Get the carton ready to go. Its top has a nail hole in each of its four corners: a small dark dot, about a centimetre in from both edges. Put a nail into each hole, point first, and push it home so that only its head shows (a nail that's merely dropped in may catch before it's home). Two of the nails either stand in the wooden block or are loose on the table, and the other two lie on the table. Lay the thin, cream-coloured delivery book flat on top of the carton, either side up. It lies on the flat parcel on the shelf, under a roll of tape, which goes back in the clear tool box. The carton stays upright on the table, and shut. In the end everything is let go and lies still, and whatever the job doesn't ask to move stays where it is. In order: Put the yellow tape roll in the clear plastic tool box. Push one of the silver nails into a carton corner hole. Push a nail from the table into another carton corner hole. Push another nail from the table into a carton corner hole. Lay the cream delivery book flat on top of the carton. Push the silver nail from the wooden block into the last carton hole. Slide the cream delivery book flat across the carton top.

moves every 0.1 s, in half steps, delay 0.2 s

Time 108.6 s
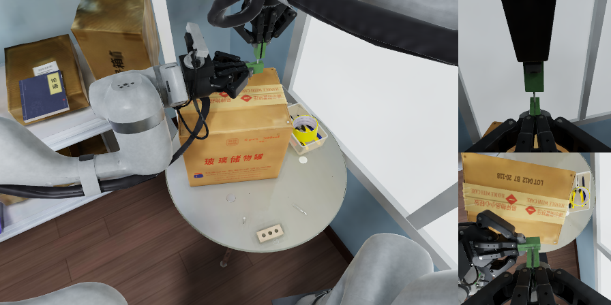C557 R518598375499600500595501532004e568540267 L520606377595500532532501405002e380601279

hold
L500500500497502500522
L500500500498502499522
L500500500500502500520
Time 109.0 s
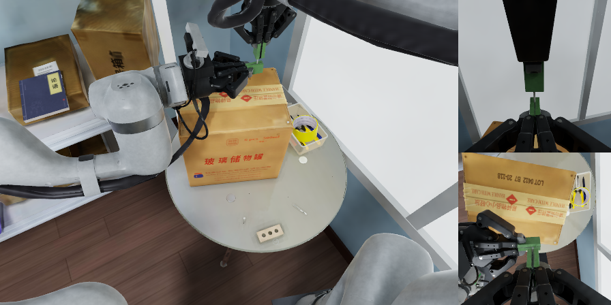C557 R518599375499600500595501532004e568540267 L520607377595500532532500405004e380601279

R503500503 L501500498500502500511
R503500503
hold
hold
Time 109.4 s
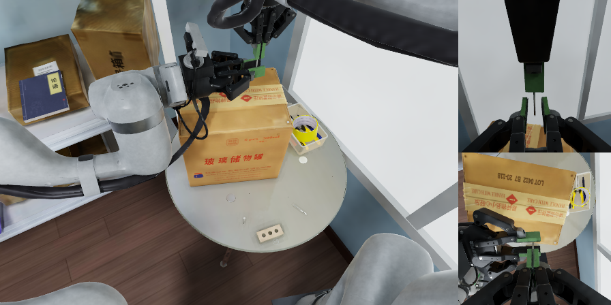C557 R518599375499600500595501532004e568540267 L520606377595500532532499405024e380601279

hold
hold
hold
hold
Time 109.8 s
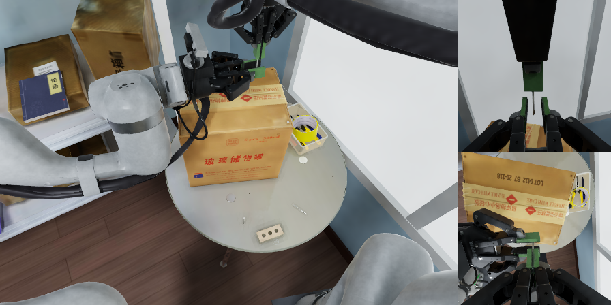C557 R518599375499600500595501531004e568540267 L520607377595500531531500405024e380600278

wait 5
L474500491
L444500483
L419500473
L404504463
L403506455
L410506450
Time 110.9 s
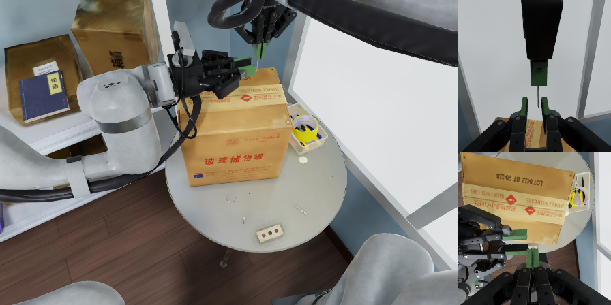C557 R518599375499600500595501531004e568540267 L511606376595499531531499405024e377599271

R507514526498502499496 L415506449
R517528552501506498496 L418504449
R522540575498510499496 L420502450
R514534563498506499496 L448500460
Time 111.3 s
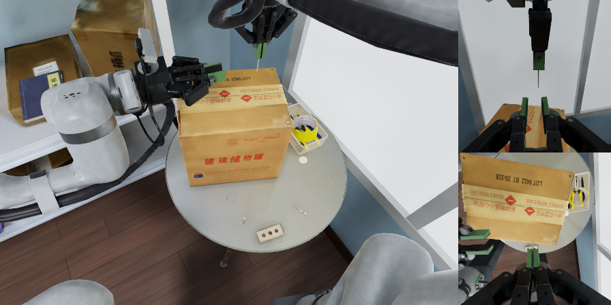C557 R520600377499600501595500530004e567540268 L496607371595498532532498405024e372596256

R511534568497506500496 L448500460
R508532576497506500496 L445500460
R512536587497506500496 L433500459
R509526569 L448500466
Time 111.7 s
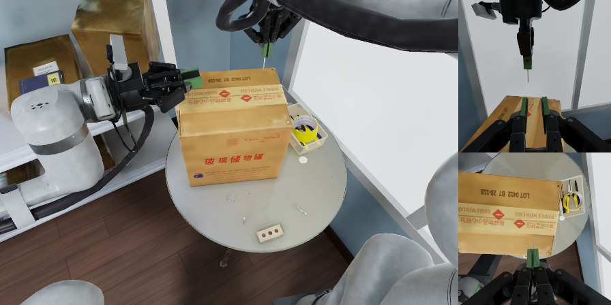C557 R524606386500600501597500524004e562540272 L485607367595499532532498405024e370594244

R509530574498504499496 L443502462
R508532579500504500496 L442504460
R512536590500506500496 L430504459
R509526572 L448504466
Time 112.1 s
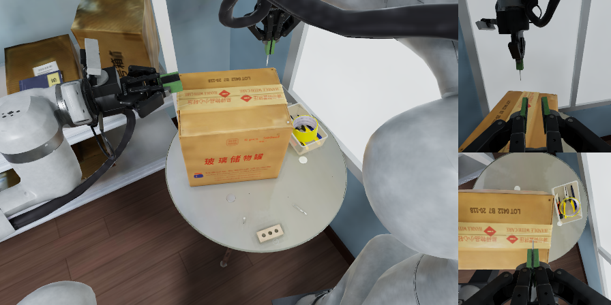C557 R527611396500600501598500519004e554542278 L474606363595499532532498405024e370593234

R507538568498502499496 L442506466
R502548564500502500496 L440508466
R502556561 L435508465
R501546550 L447506473
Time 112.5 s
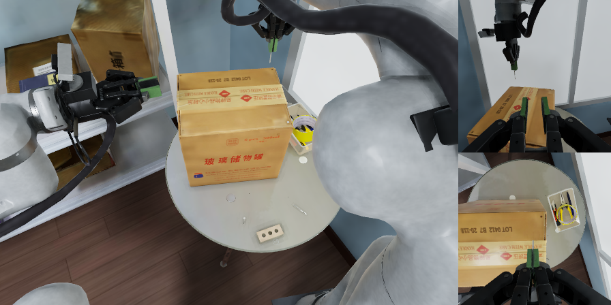C557 R530617404501600501599499515004e547545285 L464606359595499532532499405024e371592225

R498526534 L451504478
R491508524 L458504482
R487496516 L464504484
R487492513 L467504486
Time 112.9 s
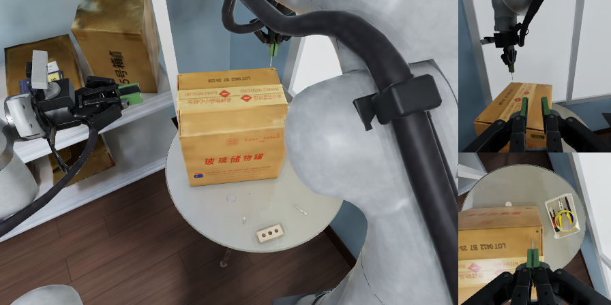C557 R531624409502600501599498513004e543547289 L455607355595499532532498405024e372592218

R490494510 L473504489
R490496510 L478504490
R492500506 L482502490
R496500505 L482502490
